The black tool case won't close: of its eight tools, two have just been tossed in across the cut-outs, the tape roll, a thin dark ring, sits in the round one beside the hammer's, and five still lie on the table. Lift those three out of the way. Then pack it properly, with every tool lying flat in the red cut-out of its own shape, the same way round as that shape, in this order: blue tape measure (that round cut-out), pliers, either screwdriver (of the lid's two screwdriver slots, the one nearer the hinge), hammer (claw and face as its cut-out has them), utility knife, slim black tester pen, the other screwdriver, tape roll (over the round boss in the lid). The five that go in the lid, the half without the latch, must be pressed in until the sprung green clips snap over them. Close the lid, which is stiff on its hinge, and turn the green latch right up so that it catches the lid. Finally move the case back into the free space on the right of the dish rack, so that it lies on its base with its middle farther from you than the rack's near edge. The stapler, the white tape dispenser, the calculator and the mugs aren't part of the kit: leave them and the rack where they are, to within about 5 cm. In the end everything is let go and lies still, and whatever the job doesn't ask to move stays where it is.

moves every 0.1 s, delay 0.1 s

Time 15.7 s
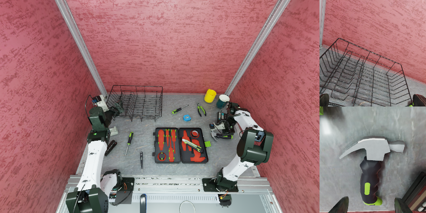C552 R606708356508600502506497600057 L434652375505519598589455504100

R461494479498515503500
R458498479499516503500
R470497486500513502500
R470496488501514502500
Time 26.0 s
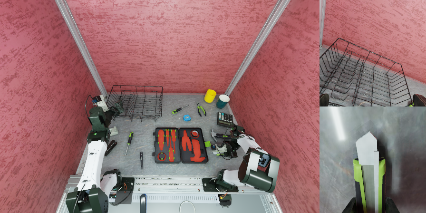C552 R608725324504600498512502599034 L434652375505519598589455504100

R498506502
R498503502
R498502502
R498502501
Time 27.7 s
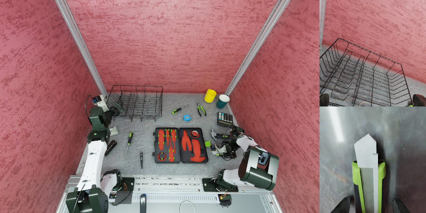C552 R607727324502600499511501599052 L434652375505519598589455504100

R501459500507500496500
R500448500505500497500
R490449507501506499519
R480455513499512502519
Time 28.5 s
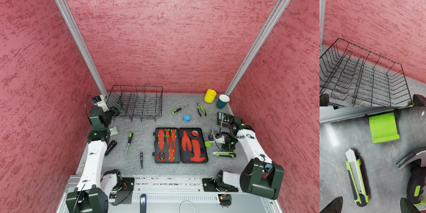C552 R597708333503600505524495597071 L434652375505519598589455504100

R475497523499527501500
R479496522500521500500
R477496525501523500500
R475496527501525500500
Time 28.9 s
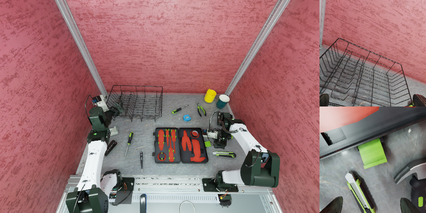C552 R591708338502600501542499591071 L434652375505519598589455504100

R478496525502521500500
R476497527501523500500
R474497528501525500500
R477497526501521500500
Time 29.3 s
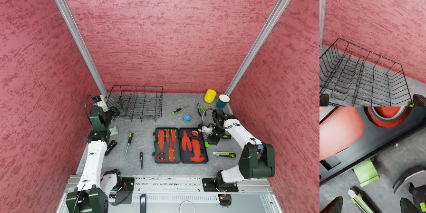C552 R583708346501600499559500581071 L434652375505519598589455504100

R474497526501522500500
R475497525501523500500
R476497524501520499500
R477498522501519499500
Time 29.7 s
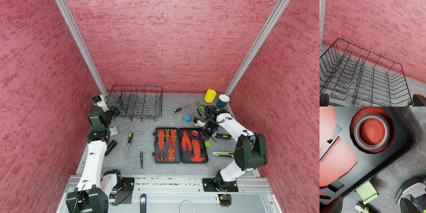C552 R575709354500600498572501569071 L434652375505519598589455504100

R481498518501517499500
R482497517501515499500
R485497515501513499500
R487497513501511499500
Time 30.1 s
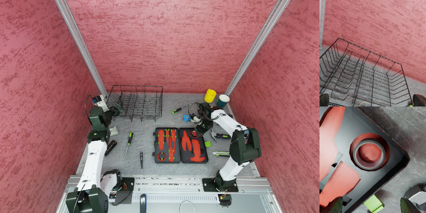C552 R571709358500600498580501560071 L434652375505519598589455504100

R490497510501509499500
R491498509501508499500
R491498509501507499500
R490498510501506499500
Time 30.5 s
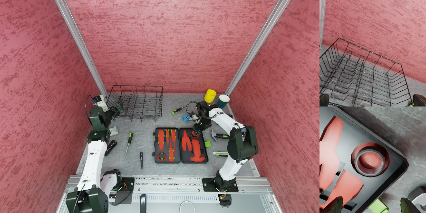C552 R569709361500600497585501553071 L434652375505519598589455504100

R489497511501506499500
R490497509501505499500
R493497507501504499500
R495498505501503499500
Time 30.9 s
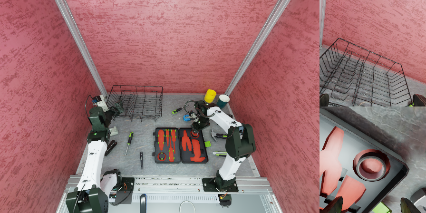C552 R567709363500600497587501549071 L434652375505519598589455504100

R496498504
R496498505
R496497505
R497498505
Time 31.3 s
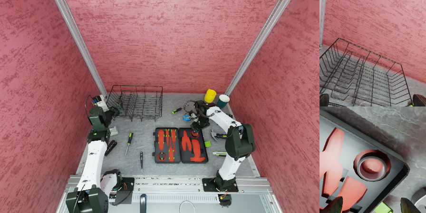C552 R567709363500600496588502548071 L434652375505519598589455504100

R498499503
hold
hold
hold
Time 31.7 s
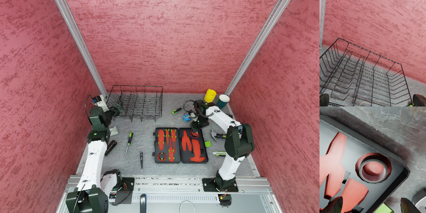C552 R566709363500600497588501547071 L434652375505519598589455504100

hold
R501510502
R501519503
R501519502
R501522500
R501521500
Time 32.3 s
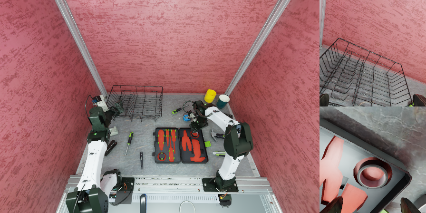C552 R566713364500600497588501547071 L434652375505519598589455504100

R501521500
R501521500
R501517499
R501514500
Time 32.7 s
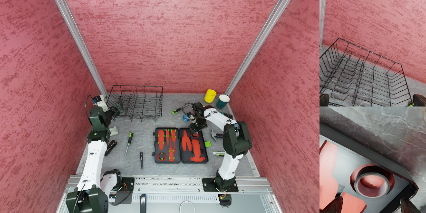C552 R565718365500600497588501547071 L434652375505519598589455504100

R501513499
R501514498
R502515497
R502514497
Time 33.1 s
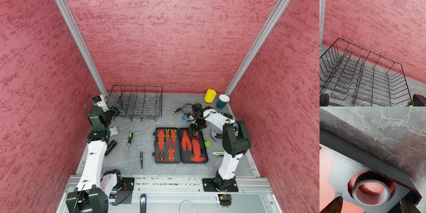C552 R565720365500600498588501547071 L434652375505519598589455504100

R502510497
R502508497
R502506496
R502506496
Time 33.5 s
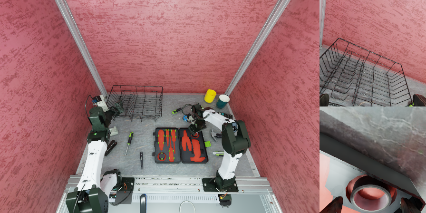C552 R565721365500600498588501547071 L434652375505519598589455504100

R502506496
R502506495
R502505496
R501502498
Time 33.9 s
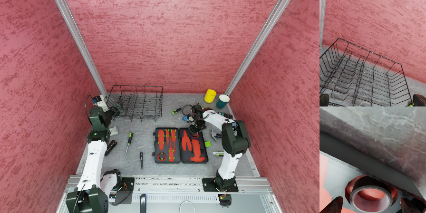C552 R566723364500600497588501547071 L434652375505519598589455504100

hold
hold
hold
hold
R500500500501500500460
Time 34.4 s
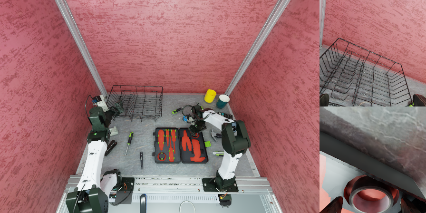C552 R566723364500600497588501547071 L434652375505519598589455504100

R500500500501500500460
R500500500500500500460
R500499499500500500460
R500499499500500500460
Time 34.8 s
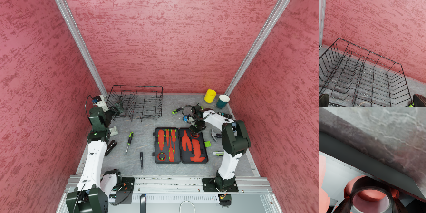C552 R566723364500600498588501547049 L434652375505519598589455504100

R500499500500500500460
R500486500
R500472500
R495454503
R490439510
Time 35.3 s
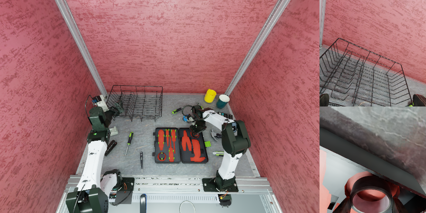C552 R566721364501600496588501547049 L434652375505519598589455504100

R479446518503499501490
R472462519
R469481517
R467496517495501499490
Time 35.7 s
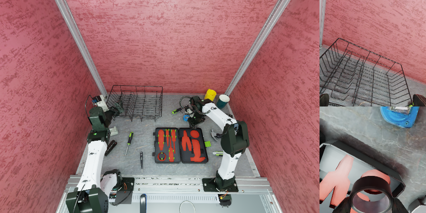C552 R557705373499600503587500550049 L434652375505519598589455504100

R468501519495502499490
R467498522497502499490
R478496515498502499490
R478498514498502499490
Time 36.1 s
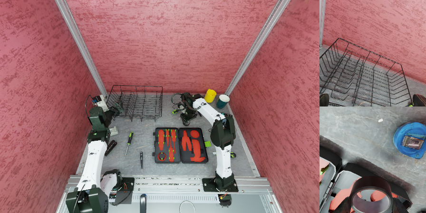C552 R547706380500600500586500550049 L434652375505519598589455504100

R478502515497502499490
R473504521498502499490
R474515520
R480522514497502499490
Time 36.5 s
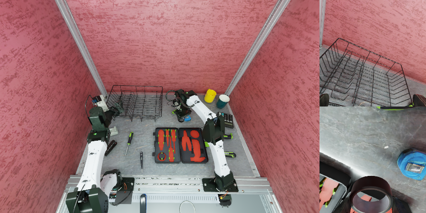C552 R537708389499600501587500550049 L434652375505519598589455504100

R488521508496502498490
R493522507497502499490
R495519506
R497518505
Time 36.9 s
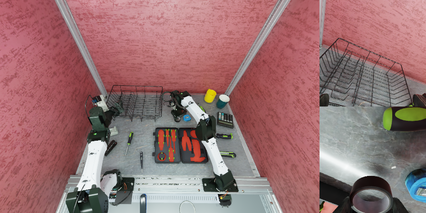C552 R534715391501600498587501549049 L434652375505519598589455504100

R495517506
R496514506
R496514505
R496512505
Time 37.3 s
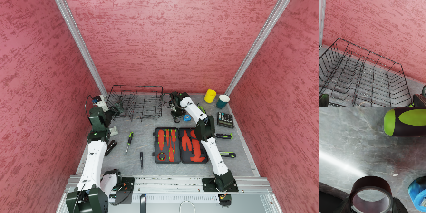C552 R533719393501600498587501549049 L434652375505519598589455504100

R496512505
R496512505
R496511506
R496511506
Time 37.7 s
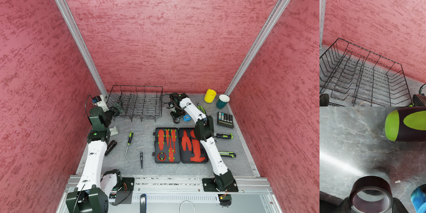C552 R533722393501600497587501549049 L434652375505519598589455504100

R496509505
R497506504
R497503503
R497502503
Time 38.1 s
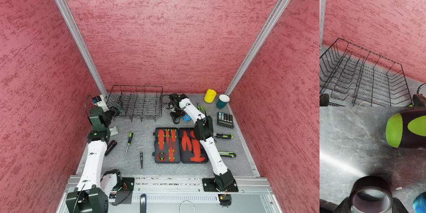C552 R533724394501600497587501549049 L434652375505519598589455504100

R497502503
R497502502
R498501502
R498501501
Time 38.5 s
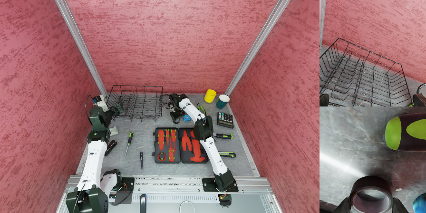C552 R533724394501600498587501549049 L434652375505519598589455504100

R498501501
hold
hold
R500501499
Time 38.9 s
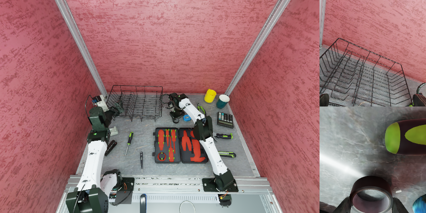C552 R532724395500600499587500548049 L434652375505519598589455504100

R501501498
R500501499
R501501498
R501501499
R501502499
R501501499
R501501499
hold
hold
hold
R501501499
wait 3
R501501499499500499520
R501501499499500499520
R500501499499500500518
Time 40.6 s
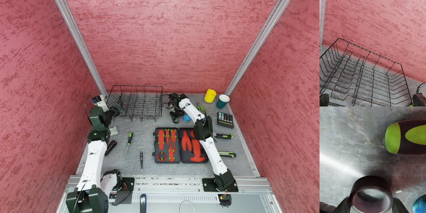C552 R532725394501600497587501548068 L434652375505519598589455504100

R499497501
R498492503
R498492504
R498481504504500502500
R499470504506500503500
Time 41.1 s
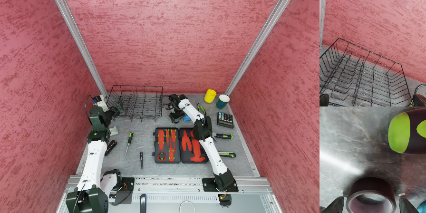C552 R533725394501600497588501548068 L434652375505519598589455504100

R503457498505500502500
R507442493505501502500
R521442496506502503507
R533448500507504504507
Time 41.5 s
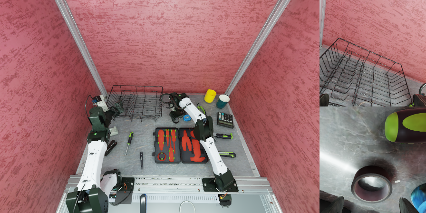C552 R533716393500600499588500548071 L434652375505519598589455504100

R533463502506504503500
R536480511507505503500
R532493514507504503500
R527499512506502503500
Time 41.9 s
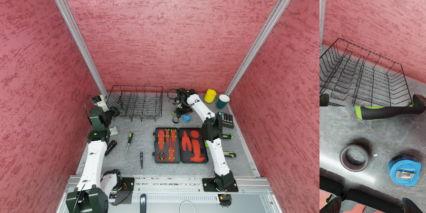C552 R544709392499600501590500543074 L434652375505519598589455504100

R522494513507501504500
R517489515509501504500
R510486512509500504500
R509486510508500503500
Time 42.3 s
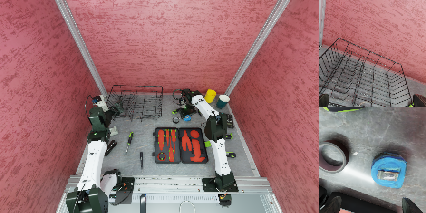C552 R552712394499600503591500540074 L434652375505519598589455504100

R508487508507500503500
R510488508506500503500
R511488507505501503500
R512488507506501503500
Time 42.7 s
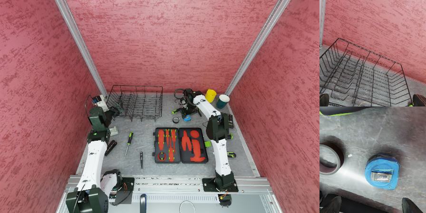C552 R554712396498600505592500540074 L434652375505519598589455504100

R511488506506501502500
R508487505505500502500
R505486506505500502500
R503486505505500502500
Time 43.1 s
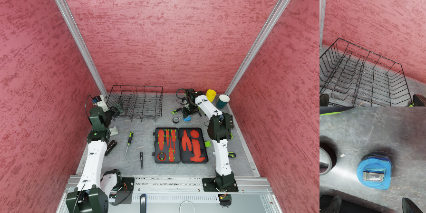C552 R556713396497600505592500539074 L434652375505519598589455504100

R503486505505500502500
R503486505505500502500
R503486504505500502500
R502488503504500502500
R501492502
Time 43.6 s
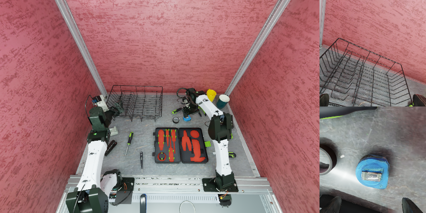C552 R557710397496600509592500539074 L434652375505519598589455504100

R500498501
R500503499
R500504499
R500503499
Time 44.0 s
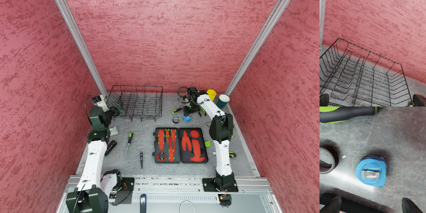C552 R557709397495599510592501539074 L434652375505519598589455504100

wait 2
R497511501499499499500
R494520503499498499500
R494520503
R495526502499498499500
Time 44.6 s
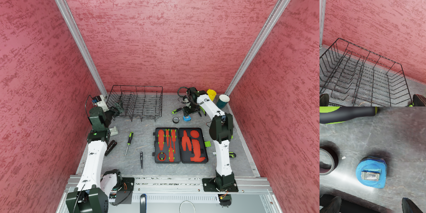C552 R556709398495599511592500540074 L434652375505519598589455504100

R496530503
R496533502498498499500
R496529503
R496527503498498499500
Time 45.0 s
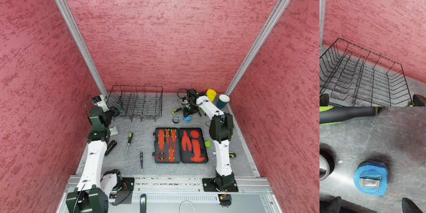C552 R556713399495599512592500540074 L434652375505519598589455504100

R496526502497499499500
R496526501497499499500
R496526500497499499500
R496526499497499499500
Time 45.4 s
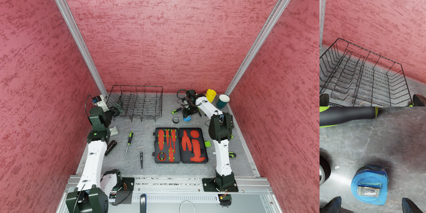C552 R556717400494599513591500541074 L434652375505519598589455504100

R497525498497499499500
R497523498496499499500
R497521498496499499500
R497518498497499499500
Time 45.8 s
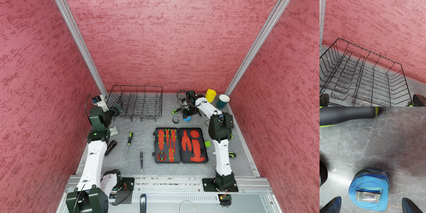C552 R556719400494599512591500541074 L434652375505519598589455504100

R497516498497499499500
R497515498497499499500
R497515498497499499500
R497514498497499499500
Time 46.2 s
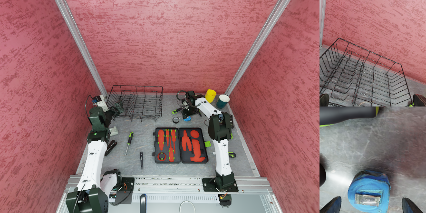C552 R556720400495599512591500541074 L434652375505519598589455504100

R497509498
R497502500
R497498501
R498497501
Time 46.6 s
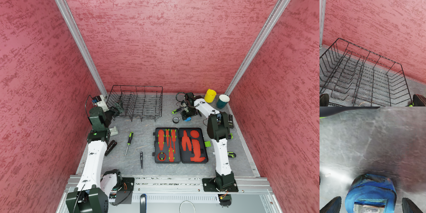C552 R555724399495600509591501542074 L434652375505519598589455504100

R499497501
R500497502
R500498502
R500498502
R501499500
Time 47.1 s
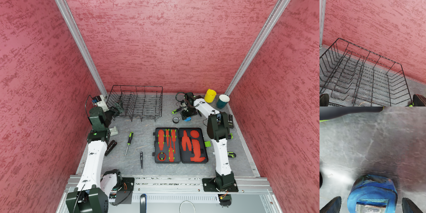C552 R555723399495599509591501542074 L434652375505519598589455504100

hold
hold
R501500499500500500460
R501500500500500500460
R501500499500500500460
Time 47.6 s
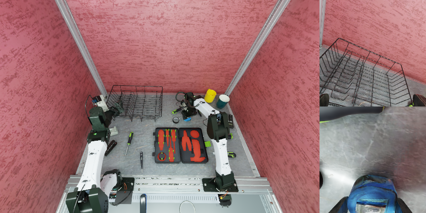C552 R555723400495599510591500542053 L434652375505519598589455504100

R501500499500500500460
R500500499500500500460
R500500499500500500460
R500485499
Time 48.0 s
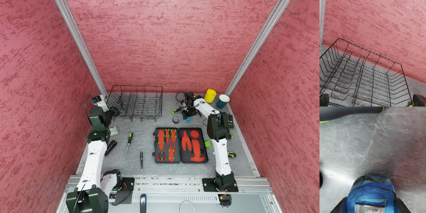C552 R555723399495599509591501542053 L434652375505519598589455504100

R500471499
R502453494500503500490
R503440490502505500490
R509450474501510500490
R513459461502514501490
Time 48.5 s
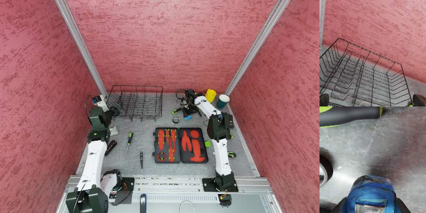C552 R555715399495599509591501541053 L434652375505519598589455504100

R514469454503517501490
R514480457505519501490
R512486465507520502490
R511489468508521502490
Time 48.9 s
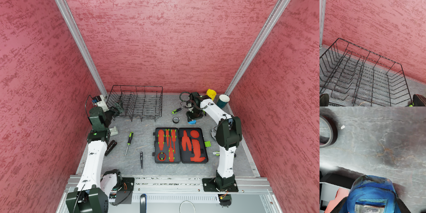C552 R561708380496600507597502525053 L434652375505519598589455504100

R511492471509520502490
R509494476510518502490
R508496482509516501490
R506497488508514501490
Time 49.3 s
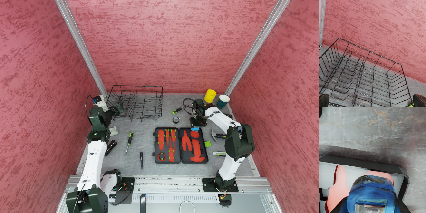C552 R565709368497599510600502510053 L434652375505519598589455504100

R504496494508511501490
R503499499507508501490
R502500502506506500490
R501501505506505500490
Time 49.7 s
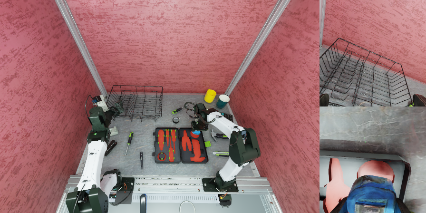C552 R566711365497599512600503503053 L434652375505519598589455504100

R501501504505504500490
R501501504505503500490
R501501504505503499490
R501502503504503499490
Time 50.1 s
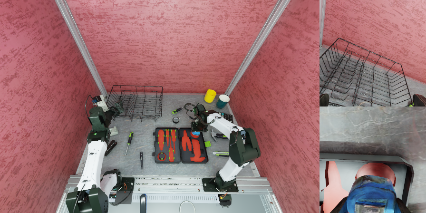C552 R566714364497599513600503501053 L434652375505519598589455504100

R501500503504502499490
R501497504504502499490
R502496504504502499490
R502495503503502499490
